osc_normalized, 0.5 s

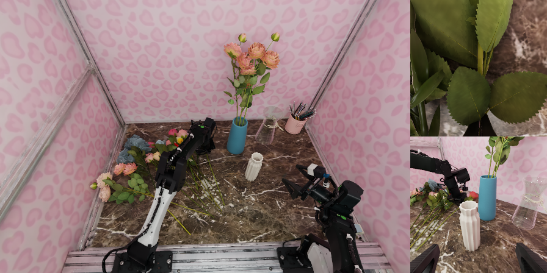R 251 -273 205, 78 61 -9, 62 -79 0, 91. L 498 60 15, 22 -8 -97, 23 -96 13, 2. Camera -96 71 876, 63 -1 -77, -3 -100 -1

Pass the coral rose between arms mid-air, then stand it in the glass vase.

[0.000, 0.000, 0.000, 0.000, 0.000, 0.000, -1.00, 0.003, 0.020, 0.300, 0.076, -0.226, 0.003, 1.00]
